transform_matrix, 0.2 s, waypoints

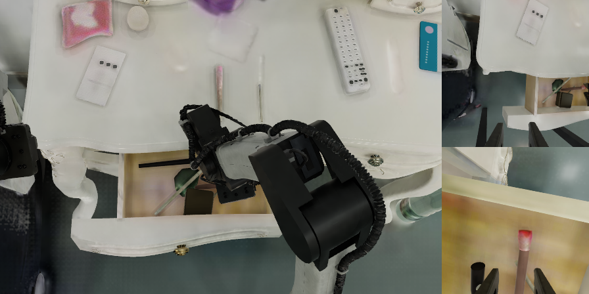R 279 -146 -60, 18 -28 -94, -97 -19 -13, 33. L 256 197 178, 48 -19 -85, 4 -97 24, 23. Camera -4 4 895, 34 -12 -93, -3 -99 11
right matrix: 0.146 -0.972 0.185 0.279 -0.940 -0.194 -0.279 -0.146 0.307 -0.133 -0.942 -0.060; gripper: 0.033
left matrix: 0.875 0.043 0.482 0.256 0.154 -0.969 -0.194 0.197 0.458 0.244 -0.854 0.178; gripper: 0.023

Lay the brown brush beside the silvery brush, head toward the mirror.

right matrix: 0.096 -0.986 0.138 0.273 -0.938 -0.136 -0.318 -0.152 0.332 -0.099 -0.938 -0.080
left matrix: 0.882 0.006 0.471 0.247 0.133 -0.963 -0.236 0.189 0.452 0.271 -0.850 0.176
